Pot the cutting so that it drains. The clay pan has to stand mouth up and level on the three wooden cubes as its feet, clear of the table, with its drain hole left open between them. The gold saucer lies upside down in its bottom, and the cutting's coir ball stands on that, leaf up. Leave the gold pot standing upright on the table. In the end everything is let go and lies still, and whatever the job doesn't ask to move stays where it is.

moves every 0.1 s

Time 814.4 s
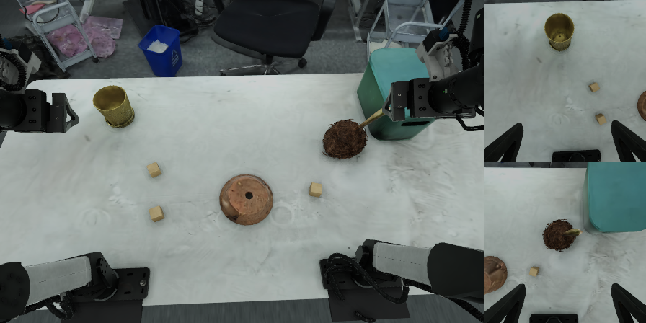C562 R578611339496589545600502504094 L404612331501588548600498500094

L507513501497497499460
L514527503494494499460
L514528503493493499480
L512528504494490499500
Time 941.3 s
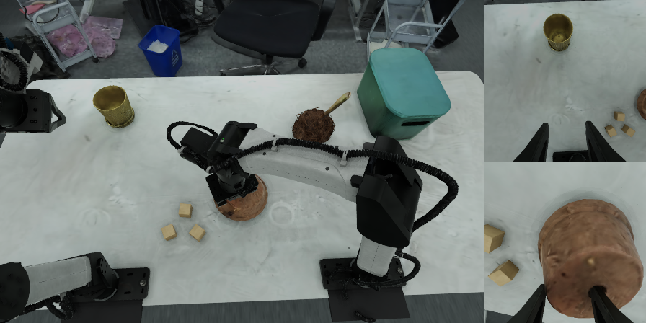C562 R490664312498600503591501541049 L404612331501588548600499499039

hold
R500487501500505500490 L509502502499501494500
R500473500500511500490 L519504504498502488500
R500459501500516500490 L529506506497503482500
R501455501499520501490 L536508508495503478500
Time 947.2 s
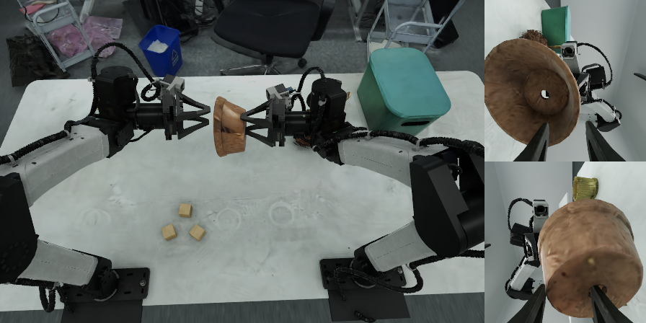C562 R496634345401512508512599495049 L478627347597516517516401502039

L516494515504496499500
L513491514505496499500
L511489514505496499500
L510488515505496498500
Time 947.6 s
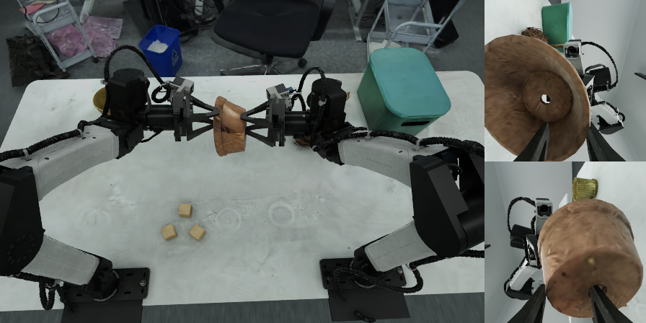C562 R496634345401512509512599495049 L482629347597516516516401503039

L507486515505495498500
L508486514505496498500
L508485514506496499500
L509486514506496499500
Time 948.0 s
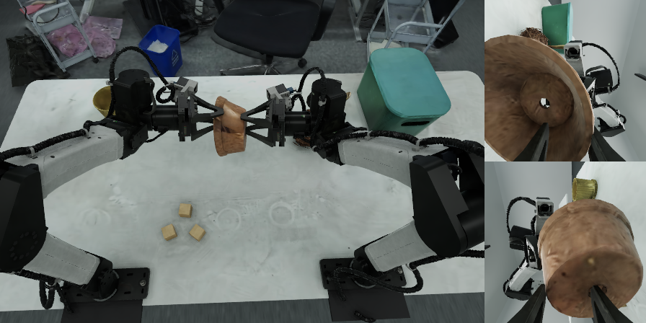C562 R496634345401512509512599495049 L485629348597517517516401503039

L507485514506496499500
L504485514506496498500
L502484514505496498500
L501484513505496498500
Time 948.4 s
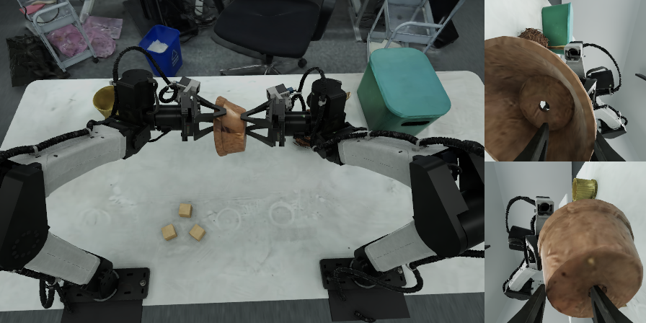C562 R496634345401512509512599495049 L486630348597517517517401503039

L501484513505496498500
L501484512506497498500
L501486511505497498500
L500491507503498499500
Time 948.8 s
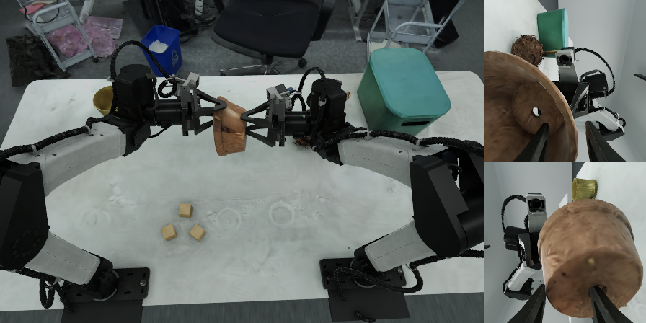C562 R496634345401512509512599495049 L486626351597515520515401499039

L500497504
hold
hold
hold
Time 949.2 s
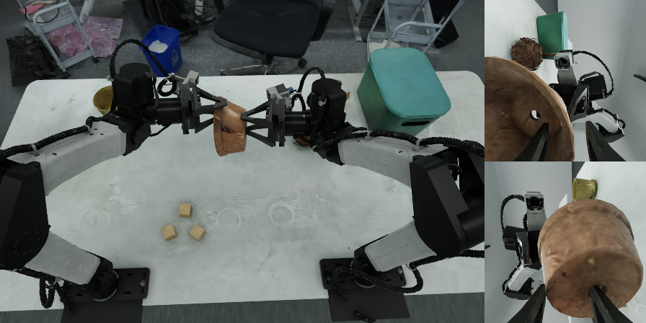C562 R496634345401512509512599495049 L486626351597514521515401499039

hold
hold
L500500499500500500460
L500500499500500500460
L500500499500500500483
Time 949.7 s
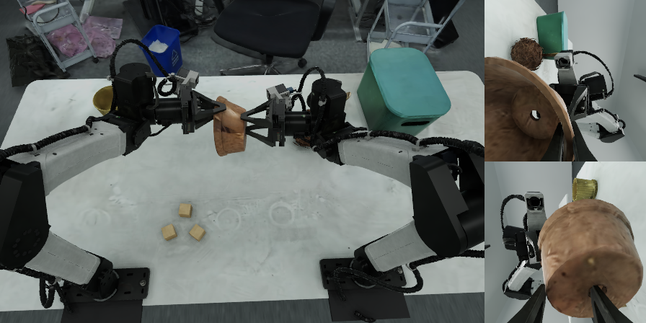C562 R496634345401512509512599495049 L486626352597515521515401499008

L500500499500500500492
L500500499500500500492
L500500499500500500492
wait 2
R500500500500500500514
R500500500500500500505
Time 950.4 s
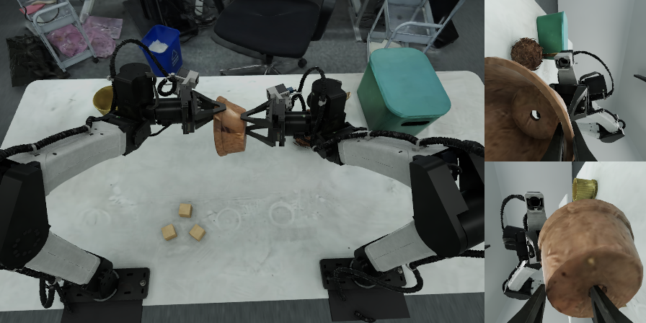C562 R496634345401512509512599496053 L486626352596515521515401500008

hold
R500501499498500499495 L500497499
L500497499
L500497499
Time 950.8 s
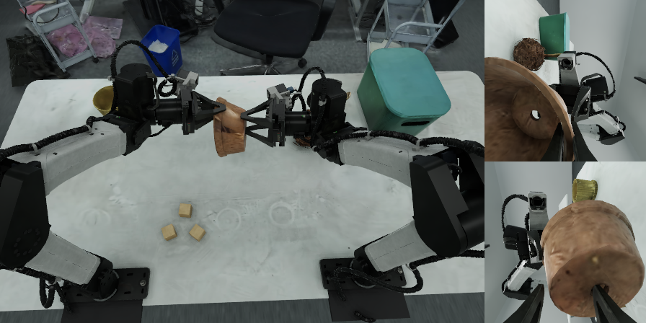C562 R496634346401513509512599496054 L486627352596516522516401501008

L500497499
R511498499 L492498500
R522497498 L484499501
R531497496 L482502494502501505492
R536497494 L480503487502501511492
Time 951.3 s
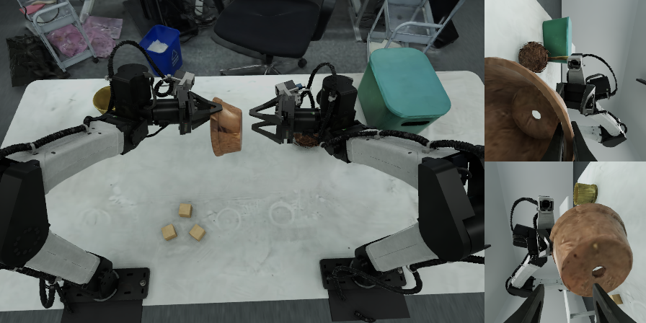C562 R502631347401511511511599498053 L483630353595519524519402502008

R532502490498498499500 L485503476502502517492
R528507488496498499500 L489495469504502521492
R522510488495497499500 L492487467506502524492
R518510488494498499500 L494485467507503525492
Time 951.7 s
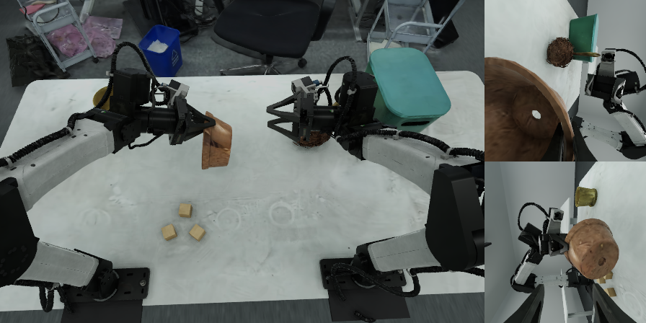C562 R511630347401511511511599500053 L480635346588541524541409505008

R511510489494498499500 L495488465506503526492
R506508490495498499500 L492494465503502527492
R503508491495499499500 L490497465502500528492
R503507493495499499500 L489496467502500528492
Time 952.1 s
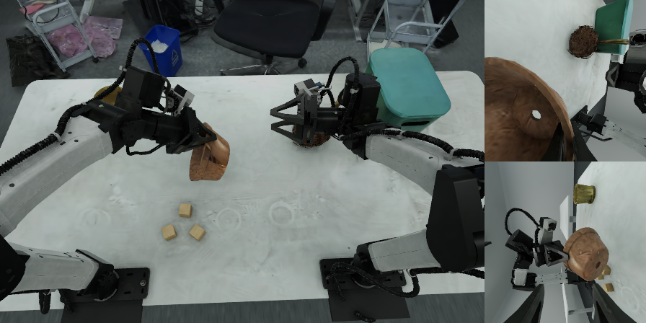C562 R512631346401512509511599499053 L480638337573565523566425503008

R503506494495500500500 L488494468503499527492
R503505494496500500500 L487492469504499527492
R503505495496500500500 L486492470504498527492
R502506495496500500500 L484492471504497528492
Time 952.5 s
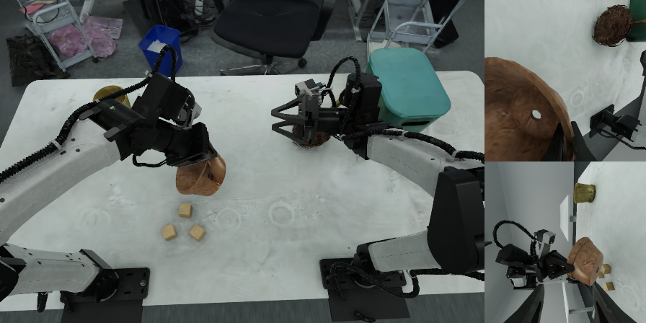C562 R513630345401511509511599498053 L481640327553582522584446500008

R501507496496500500500 L482493472503496528492
R500507497497500499500 L480495473503494528492
R500505498 L478499474502493530492
R500502500 L477504474501492532492
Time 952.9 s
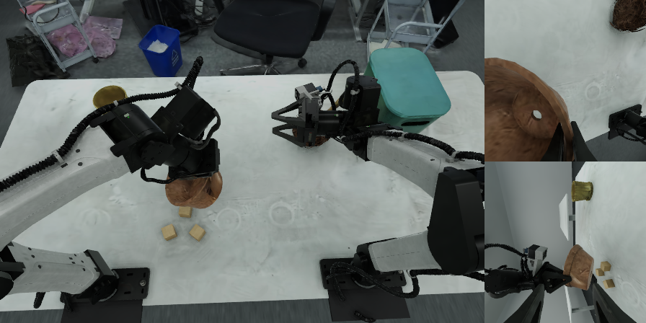C562 R513632344401512508512599495053 L481639318533591524594467497008

L475508475500491534492
L472511476501491535492
L469512476501491536492
L467512476502491537492
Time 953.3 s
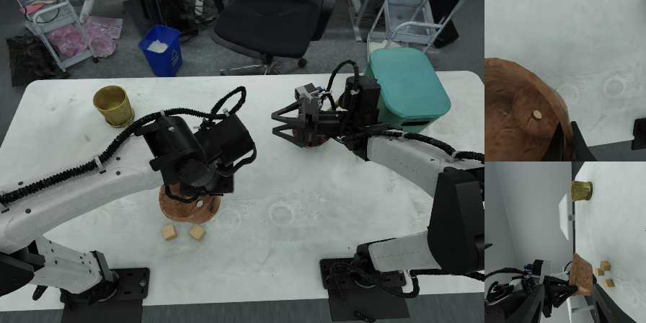C562 R513632344401512508512599495053 L483644310508597524600492499008

L466516478503492535492
L463518480503492534492
L462511488503493528492
L462511494503495524492
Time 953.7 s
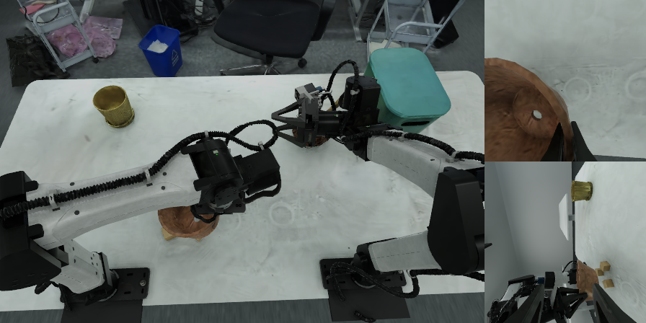C562 R513632344401512508512599495053 L484651304491597524600508503008

L462510497503496521492
L462512497502497521492
L463514497502498520492
L467512497501499518492
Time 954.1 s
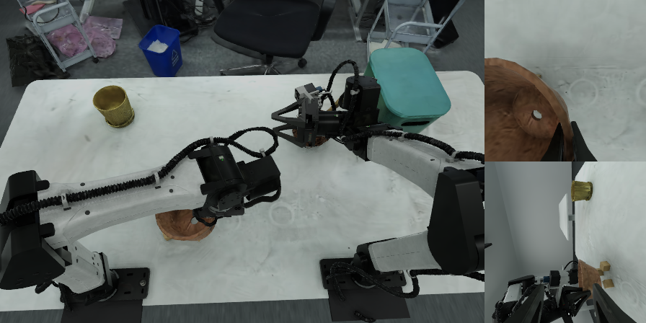C562 R513632344401512508512599495053 L482655303487596525599512506008

L468510498502500517492
L469509499502500517492
L469510498501500517492
L468510498501500517492
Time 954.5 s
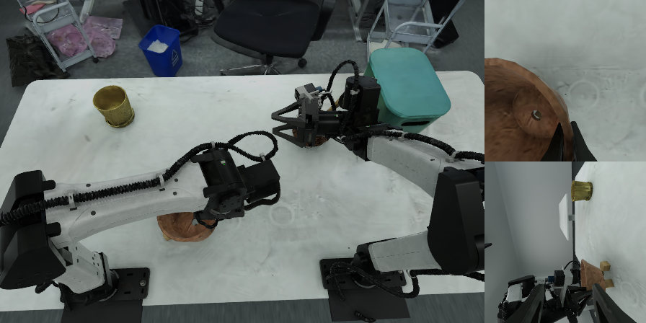C562 R513632344401512508512599495053 L482658303487596525599512507008

L468508498501500517492
L468505498501500517492
L468502498501500517492
L467501498501500517492
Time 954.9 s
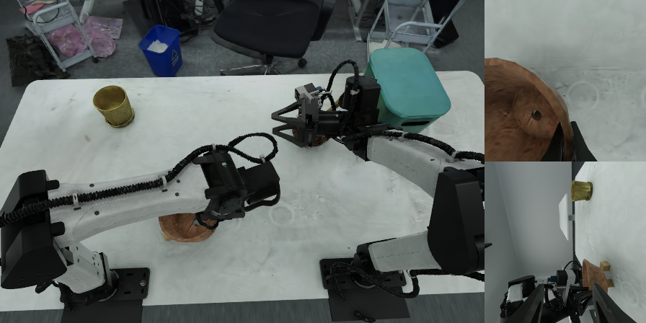C562 R513632344401512508512599495053 L482659304487596526599512507008

L466501497501500518492
L468500497500500517492
L470498496499500515492
L473497494498500513492
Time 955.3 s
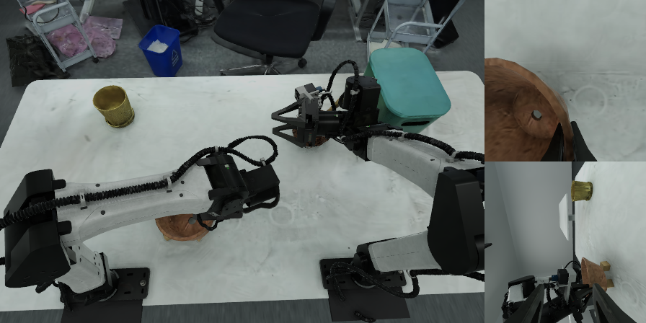C562 R513632344401512508512599495053 L479661304481594528598518507008

L476496493498500511492
L480496493497500509492
L484497494497500507492
L489497495498500505492
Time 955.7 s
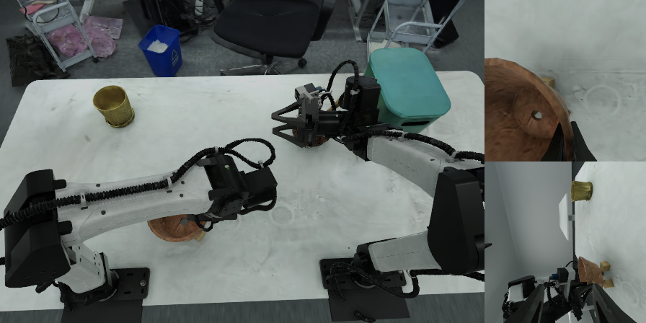C562 R513632344401513508512599495053 L475660303475593527597524507008

L492498496498500503492
L496498498
L498499499
hold
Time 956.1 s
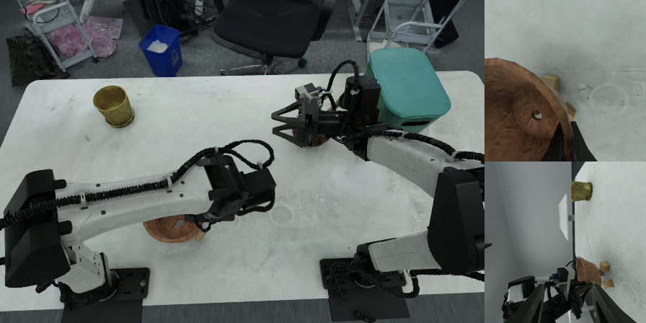C562 R513632344401513508512599495053 L474660303472593526596527507008

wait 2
L500502500501500500492
L500505500
L500508500502500501492
L502509501
